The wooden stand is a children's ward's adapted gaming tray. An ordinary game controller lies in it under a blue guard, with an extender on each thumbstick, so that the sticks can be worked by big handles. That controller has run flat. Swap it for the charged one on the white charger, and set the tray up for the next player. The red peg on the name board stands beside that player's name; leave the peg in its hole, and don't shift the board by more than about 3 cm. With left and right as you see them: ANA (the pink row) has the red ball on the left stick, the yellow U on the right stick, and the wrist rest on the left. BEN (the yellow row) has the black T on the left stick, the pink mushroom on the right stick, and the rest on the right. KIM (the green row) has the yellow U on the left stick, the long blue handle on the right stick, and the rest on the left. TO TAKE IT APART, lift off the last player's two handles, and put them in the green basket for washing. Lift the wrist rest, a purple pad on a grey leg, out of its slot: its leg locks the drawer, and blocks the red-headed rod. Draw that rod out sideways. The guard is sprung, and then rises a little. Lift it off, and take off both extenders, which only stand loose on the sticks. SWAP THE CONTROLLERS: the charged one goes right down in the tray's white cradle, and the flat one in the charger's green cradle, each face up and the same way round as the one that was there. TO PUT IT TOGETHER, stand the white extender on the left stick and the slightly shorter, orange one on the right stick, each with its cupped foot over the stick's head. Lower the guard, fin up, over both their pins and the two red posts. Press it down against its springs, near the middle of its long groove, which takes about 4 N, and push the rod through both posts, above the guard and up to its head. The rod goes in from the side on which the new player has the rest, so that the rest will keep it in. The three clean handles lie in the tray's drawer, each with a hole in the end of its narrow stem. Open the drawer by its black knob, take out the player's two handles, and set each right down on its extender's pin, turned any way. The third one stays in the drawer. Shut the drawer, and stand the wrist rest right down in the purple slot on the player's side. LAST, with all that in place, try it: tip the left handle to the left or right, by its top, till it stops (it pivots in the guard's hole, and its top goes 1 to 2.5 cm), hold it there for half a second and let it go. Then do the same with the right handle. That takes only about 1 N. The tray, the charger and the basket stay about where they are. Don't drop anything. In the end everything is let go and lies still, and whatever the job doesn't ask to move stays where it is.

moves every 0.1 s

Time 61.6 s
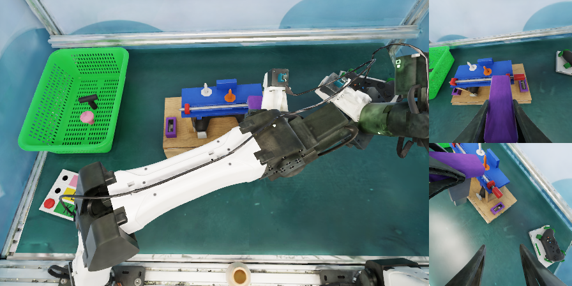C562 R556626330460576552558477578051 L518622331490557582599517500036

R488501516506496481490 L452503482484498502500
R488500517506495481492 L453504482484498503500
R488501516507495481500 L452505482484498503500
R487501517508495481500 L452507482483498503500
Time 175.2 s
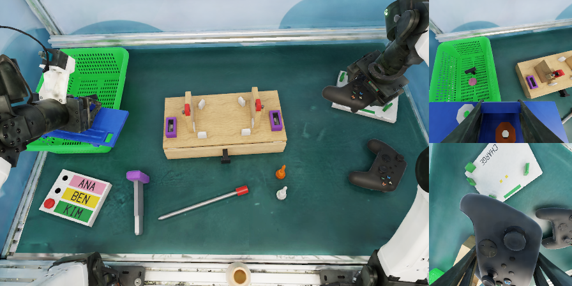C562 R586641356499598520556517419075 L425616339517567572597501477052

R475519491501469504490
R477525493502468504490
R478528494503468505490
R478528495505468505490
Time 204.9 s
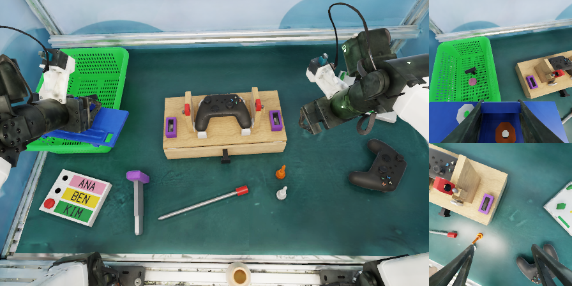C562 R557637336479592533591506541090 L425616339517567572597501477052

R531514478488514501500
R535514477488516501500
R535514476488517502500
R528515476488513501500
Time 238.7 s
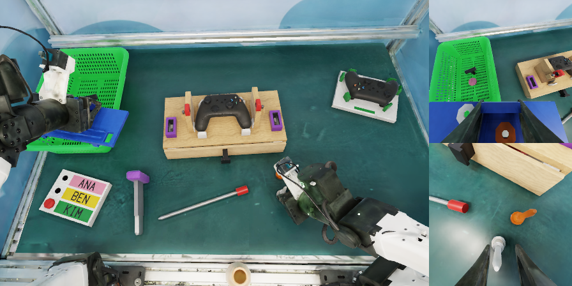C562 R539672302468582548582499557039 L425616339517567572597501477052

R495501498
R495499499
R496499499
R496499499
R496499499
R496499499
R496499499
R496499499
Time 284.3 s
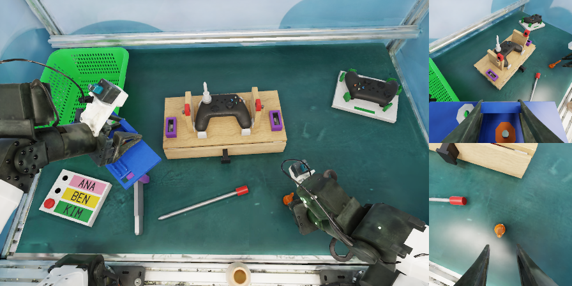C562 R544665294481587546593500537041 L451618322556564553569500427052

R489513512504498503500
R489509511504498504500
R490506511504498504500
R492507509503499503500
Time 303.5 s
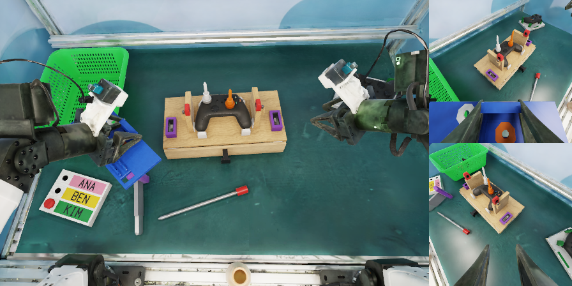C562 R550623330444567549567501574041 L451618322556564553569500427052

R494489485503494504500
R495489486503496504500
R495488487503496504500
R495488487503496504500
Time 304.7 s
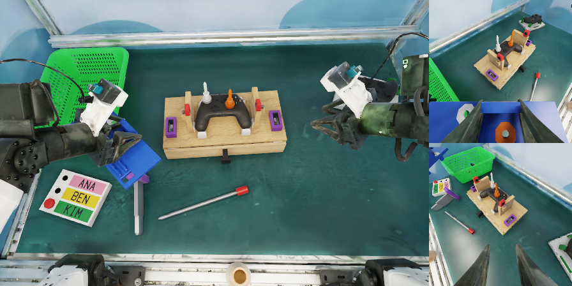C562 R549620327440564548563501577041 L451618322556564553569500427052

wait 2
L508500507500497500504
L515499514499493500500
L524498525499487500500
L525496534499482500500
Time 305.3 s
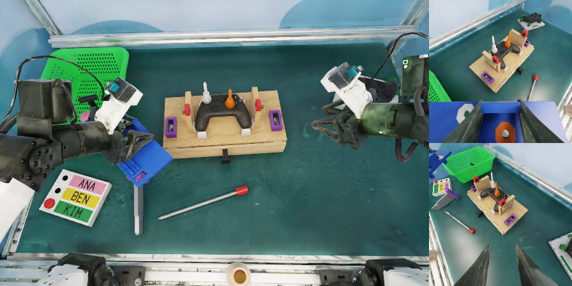C562 R549620326440564548563502577041 L459620323554567551569498428052

L519492537501479500500
L517486542504477500500
L518482544505475500500
L520482543505476500500
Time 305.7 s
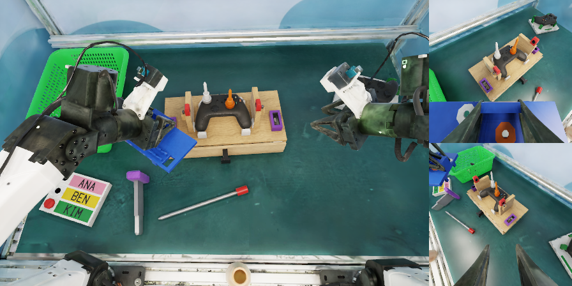C562 R549621327440564547563502577041 L469621332545570556579498439052

L521482543505475499500
L519483543505474499500
L518483542505475499500
L519483542505475499500
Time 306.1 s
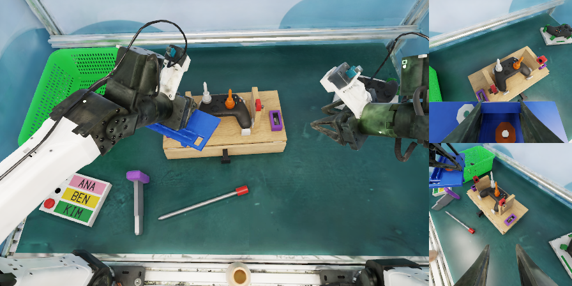C562 R549621327440564547563502577041 L479620342534571562588499453052

L519484541505475499500
L518485538504476500500
L517488535502476501500
L516491533501475501500
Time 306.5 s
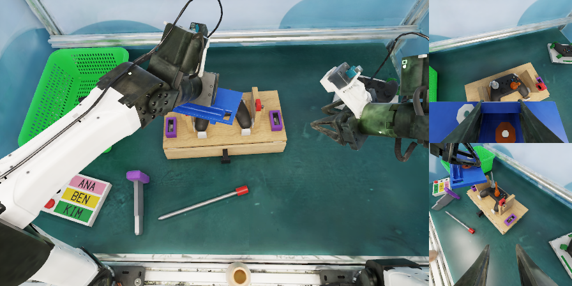C562 R549621327440564547563502577041 L491617353524569568595498469052

L514493530501476502500
L511495527500477503500
L506497522500479504500
L502497518500481504500
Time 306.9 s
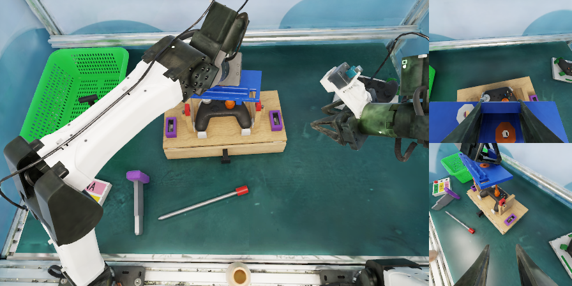C562 R549621327440564547563502577041 L500615362514569571599497484052

L497498513500483505500
L495499510500485505500
L491500506500488505500
L489504503500490506500
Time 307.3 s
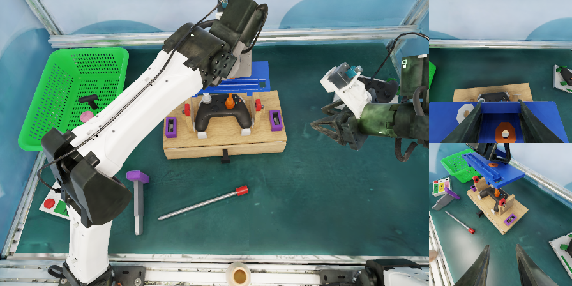C562 R549621327440564547563502577041 L503615366508570571600496493052

L489506502500492506500
L491506503501492506500
L493507504501493505500
L494507505501493505500
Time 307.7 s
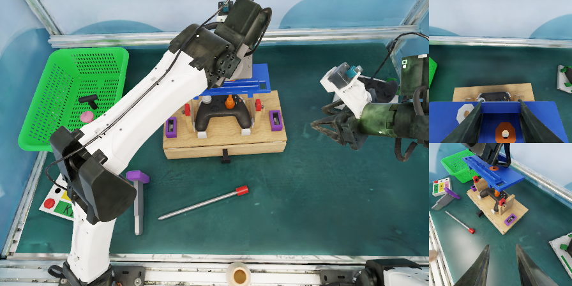C562 R549621327440564547563502577041 L504618366505571570600497496052

L494505505502493505500
L492502504502494505500
L491500502502494505500
L490497501503495504500
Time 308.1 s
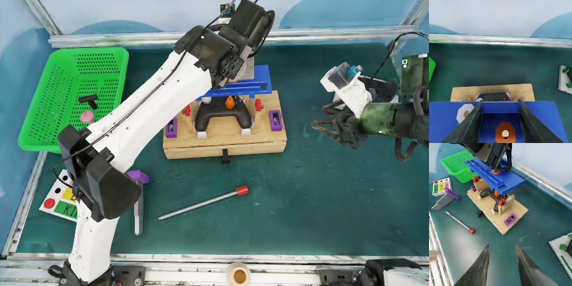C562 R549620327440564548563502577041 L504619367504571570600497497052

L490497502503495504500
L490498502502495505500
L490498502502495505500
L490497502503495505500
L490498502503495505500
L490498502502495505500
L491498501502495504500
L491498501502495504500
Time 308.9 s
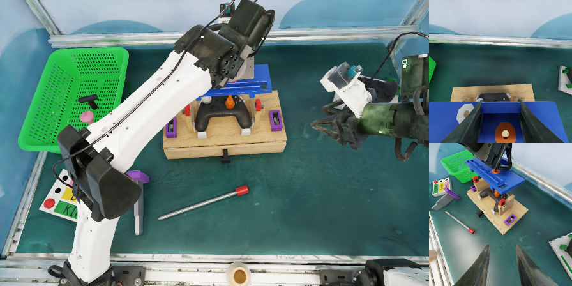C562 R549620327440564548563502577041 L504619367504571570600497497052

L491499501502495505500
L490498502502495505500
L490499502502495505500
L490499502502495505500
L490499502502495505500
L491499502502495505500
L490499502502495505500
L490499502502495505500
L490499501502496505500
L490499501502496505500
L490499501502495505500
L490499501502495505500
L490499502502495505500
L490499501502495505500
L490499501502495505500
L490499501502496505500
L490499501502496505500
L490499501502496505500
L490499501502495505500
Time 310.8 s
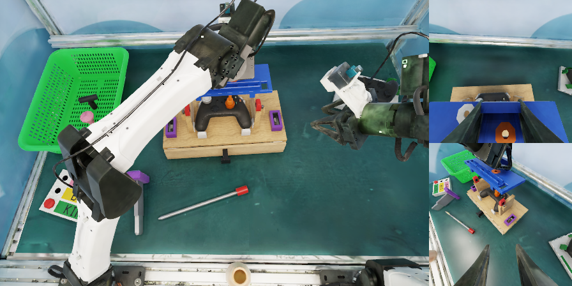C562 R549620327440564548563502577041 L504619367504571570600497498052

L490499501502495505500
L491499501502496504500
L492500501502496504500
L493500501501497504500
L493500500501497504500
L493500500501497504500
L493500501501496504500
L493500500501497504500
L493500501501497504500
L493500501502497503500
L493499501502497503500
L493500501502497503500
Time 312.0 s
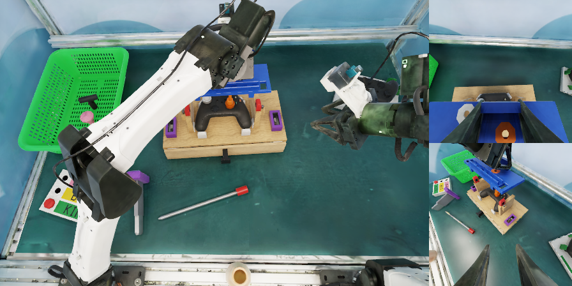C562 R549620327440564548563502577041 L504619367502571571600498499052

L493499501502497503500
L493499501502497503500
L493498501502497503500
L493498501502497503500
L493498501502497503500
L493498501502497503500
L493498501502497503500
L494498501502497503500
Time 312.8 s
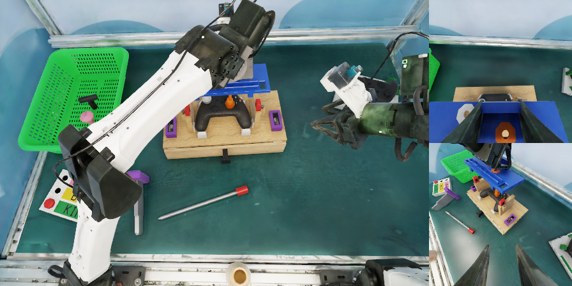C562 R549620327440564548563502577041 L503619367500570571600500500052

L496499500501498502500
L497500499
hold
hold
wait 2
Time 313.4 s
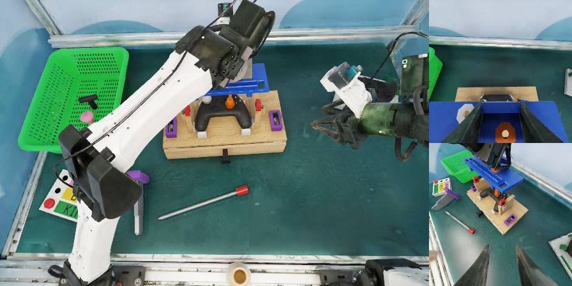C562 R549620327440564548563502577041 L502619367499570572600501501052

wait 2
L499498499
L499498500
L498502501
L497506502499499500500
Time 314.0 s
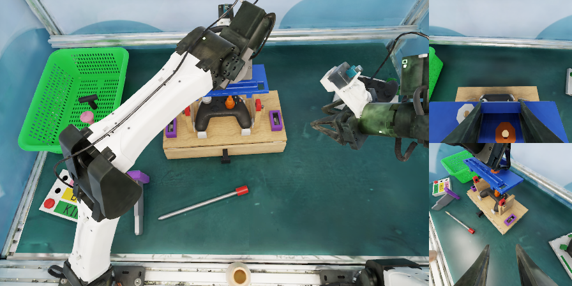C562 R549620327440564548563502577041 L502620367498570571600502501052

L497505502
L499502503
L500505503500500498500
L500506503
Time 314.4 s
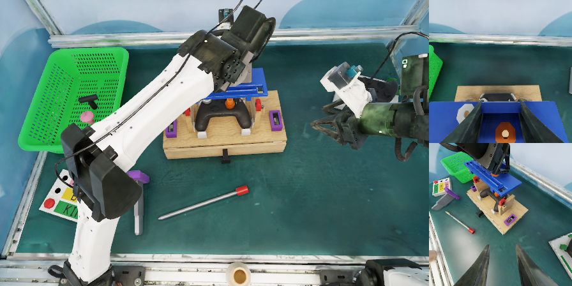C562 R549620327440564548563502577041 L502623367497571570600503501052

L501506503
L502502503500500496500
L503500503501500496500
L503497502501500496500
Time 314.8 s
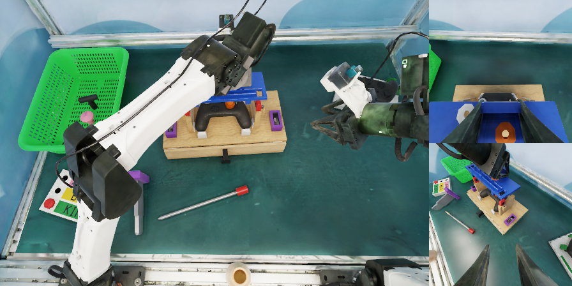C562 R549620327440564548563502577041 L502626367496572570600503502052

L502497502501501496500
L502495502501501497500
L502494502501501497500
L502491501501501496500
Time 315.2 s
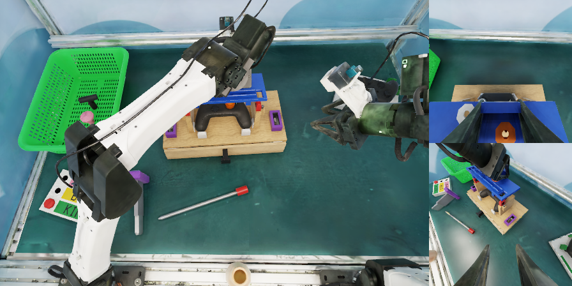C562 R549620327440564548563502577041 L502627367496572570600503502052

L502492502501501496500
L502492501501501496500
L502492501501501496500
L502491501501501497500
L502492501501501497500
L502492501501501497500
L501492501501501497500
L501492501501501497500
L501492501501501497500
L501492501501501497500
L501492501501501496500
L502492501501501497500
L501493501500501497500
L501493501
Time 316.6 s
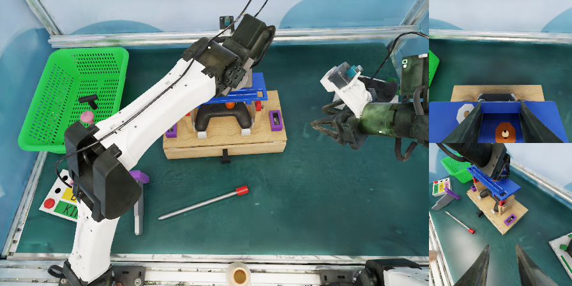C562 R549620327440564548563502577041 L502627367497572570600502502052

L501493501
L500493501
L500493501
L500493501
L500493501
L500493501
L500492501
L500492500
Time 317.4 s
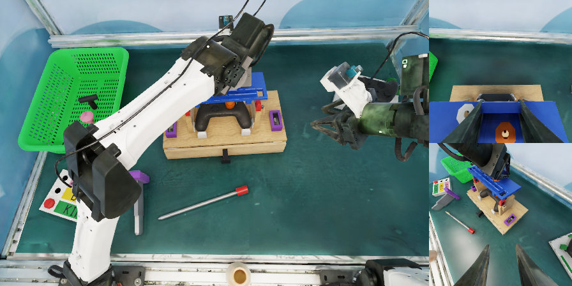C562 R549620327440564548563502577041 L502626367498572569600501501052

L500493500
L500495499
L500495499
L499497498
L498499497
L498503497
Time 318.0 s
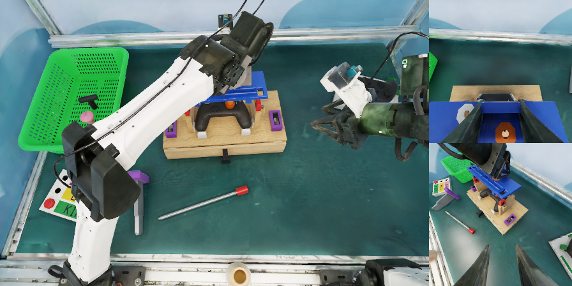C562 R549620327440564548563502577041 L502626367499572570600500501052

L499508498
L500513499
L501515500
L503515499
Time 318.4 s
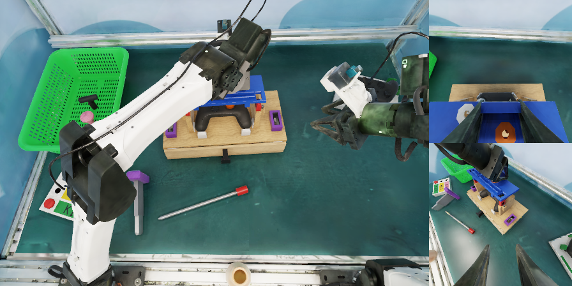C562 R549620327440564548563502577041 L502629367498572569600501501052

L504512498
L504512498
L503513497
L503512499
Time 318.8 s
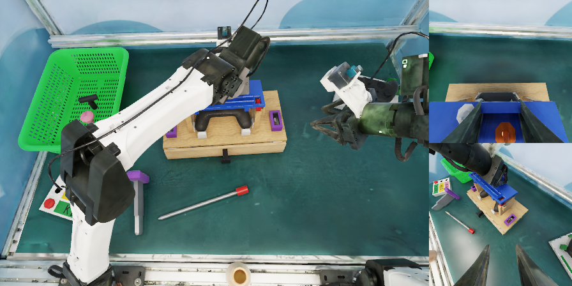C562 R549620327440564548563502577041 L501633366498572569600501501052

L503511499
L502512499
L501514498
L500515497
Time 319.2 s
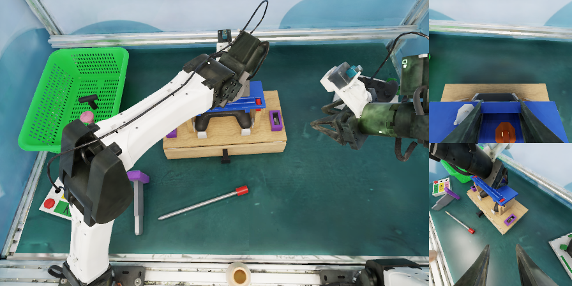C562 R549620327440564548563502577041 L502634367499571570600499501052

L500515498
L501515498
L501515497
L501515497
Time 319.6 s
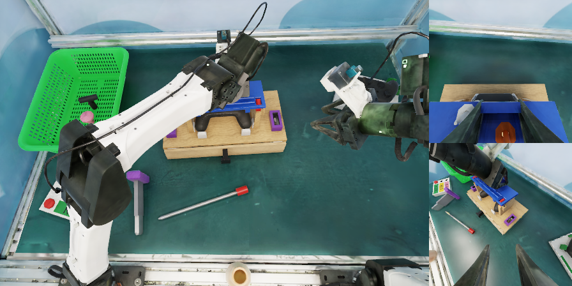C562 R549620327440564548563502577041 L502634367500571571600498501052

L501515498
L500515498
L501515498
L501515497
L501515497
L501515498
L500515498
L501515498
L501516497
L501515497
L501515498
L500515498
L501515498
L501515497
L501515497
L501515498
L500515498
L501515498
L501515497
L501515497
L501515498
L500515498
L501515498
L501516496
L501516494
L501518495498501502500
L501520495497501503500
L501520495497501503500
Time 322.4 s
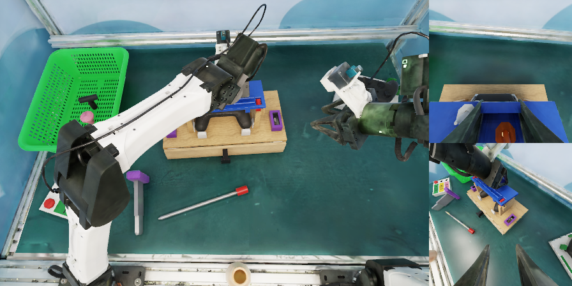C562 R549620327440564548563502577041 L502634367501570572600498502052

L500520495497501503500
L500520495497501503500
L501520495496501503500
L501520495496501503500
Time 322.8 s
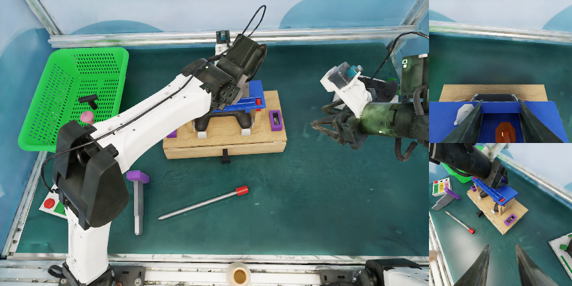C562 R549620327440564548563502577041 L502634366501569572600497502052

L501520495496501503500
L500520495496501504500
L501520495496501504500
L501520495496501503500
L500519495496501503500
L501520495496501504500
L501520495496501504500
L501519495496501503500
L501520495496501503500
L500520495496501504500
L501520495496501504500
L501520495496501504500
L500520495496501503500
L501520495496501503500
L501520495496501504500
L501520495496501504500
L500520495496501503500
L501519495496501503500
L501520495496501504500
L501520495496501504500
L500520494496501504500
L500519492495501504500
L499519491495501505500
L499519489494501505500
L499519489494501505500
L499519489494501505500
L499519489494501505500
L499519489494501505500
L499519490494501505500
L499518491495501505500
L498518491495501504500
L498518491495501504500
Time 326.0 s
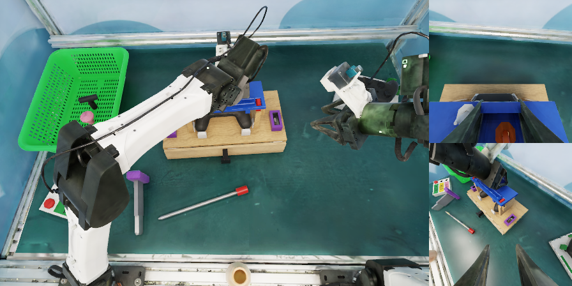C562 R549620327440564548563502577041 L502635366500569572600499502052

L499518491494501504500
L498517492494501504500
L499517491494501503500
L499517491494501503500
L498517491494501503500
L498517491494501503500
L499517491494501503500
L499517491494501503500
L499517491494501503500
L498517491494501503500
L498517491494501503500
L498517492494501503500
L498517492494501503500
L498517492494501503500
L498517492494501503500
L498517492494501503500
L499516492494501503500
L499516493495501503500
L498514496495501502500
L496512499496500502500
L496511502497500501500
L497509504
L497509504
L497509504
L497509503
L497509503
L497509503498500501518
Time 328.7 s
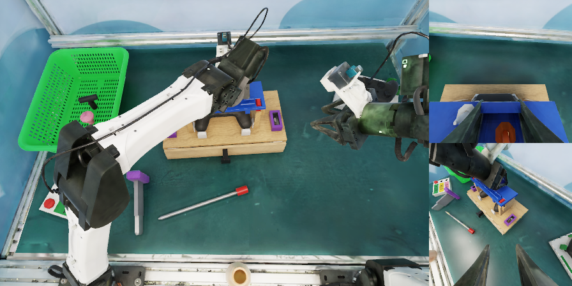C562 R549620327440564548563502577041 L502635366499570572600500501055

L497509503498500501518
L497507505499499501512
L500501510
L500500510
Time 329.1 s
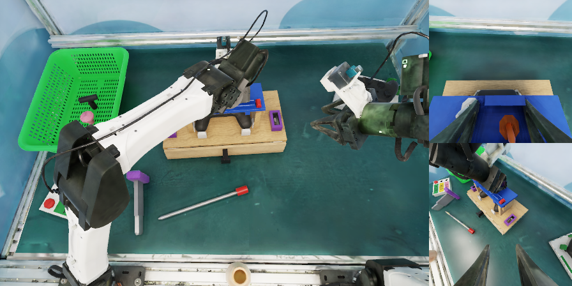C562 R549620327440564548563502577041 L501637364498572569600501501069

L500500511
L500500511
L500500511
L502491506
L504481501502500499500
L504468497
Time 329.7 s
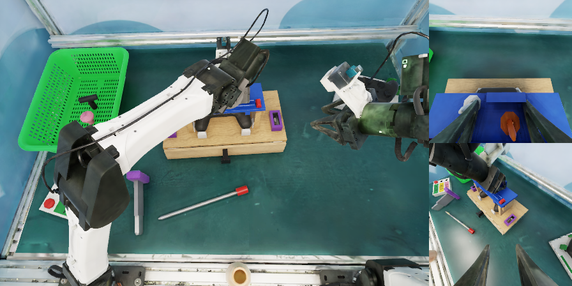C562 R549620327440564548563502577041 L501636362497574568600503501069

L505455496504500498500
R505498506 L512452492502504500494
R510497512 L517455486499508503494
R514496518 L517469479495513506488
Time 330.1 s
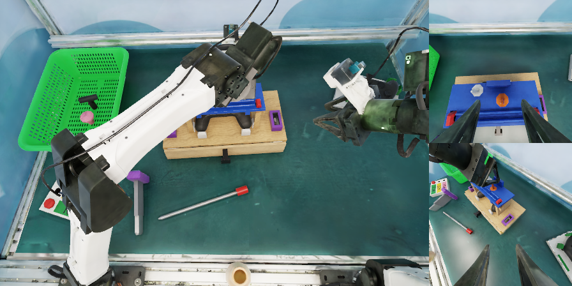C562 R551620329441564549565502576041 L505623356500575567600504495062

R514495517 L515489473491516510488
R507496509 L510507470488518514488
R501497501 L510508470487519514488
R497499496500497501500 L512504472488520513489
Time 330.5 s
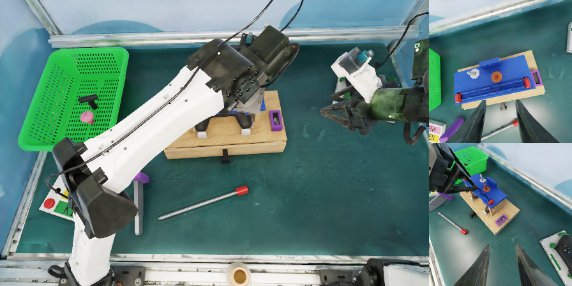C562 R555619334441564549565501576041 L507623344501583555596515477044

R497499496 L513501472489520512494
R498499496 L511508474489520511500
R498499497 L509515475488521511500
R498499497 L508524479488521511500
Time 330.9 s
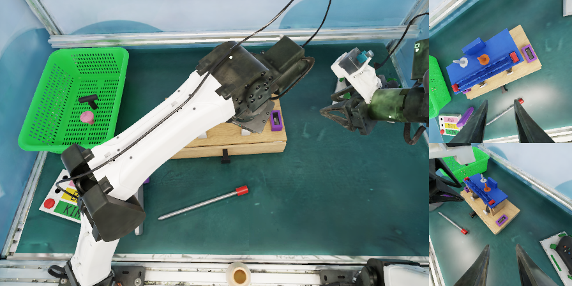C562 R555619334441564549564501577041 L510624333500590543587521456041

R498499497 L508531483488521510500
R498499497 L508539483487521510500
R498499497 L509540483486522508500
R498499497 L511538484487522506500
